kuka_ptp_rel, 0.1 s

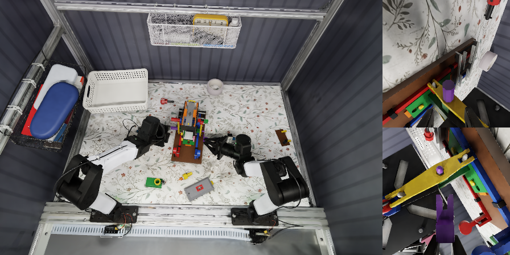R joints 15 93 22 50 -44 102, 312 -95 102, 47 85 -24, -50 3 -86, 15. L joints -29 90 48 0 2 -105, 367 91 101, 64 -41 -66, 70 -7 72, 34. Camera -100 -15 981, 48 -1 -88, 2 -100 2

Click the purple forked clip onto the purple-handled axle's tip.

R: PTP_REL {A1 0.27, A2 0.46, A3 0.37, A4 -0.18, A5 0.41, A6 0.31}
R: GRIP(0.0)
L: GRIP(33.7)
